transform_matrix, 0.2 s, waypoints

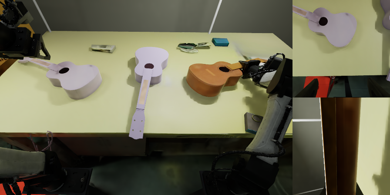R 611 -550 53, 96 18 -23, -23 -5 -97, 24. L 278 348 311, 50 1 -87, 1 -100 0, 80. Camera -85 -3 553, 65 1 -76, 2 -100 0
right matrix: 0.189 -0.227 0.955 0.611 -0.982 -0.055 0.181 -0.550 0.011 -0.972 -0.233 0.053; gripper: 0.024
left matrix: 0.867 0.006 0.499 0.278 0.003 -1.000 0.006 0.348 0.499 -0.004 -0.867 0.311; gripper: 0.080

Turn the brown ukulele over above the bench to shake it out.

right matrix: 0.168 -0.234 0.958 0.612 -0.986 -0.051 0.160 -0.553 0.012 -0.971 -0.240 0.056; gripper: 0.000
left matrix: 0.867 0.005 0.499 0.278 0.003 -1.000 0.005 0.348 0.499 -0.003 -0.867 0.311
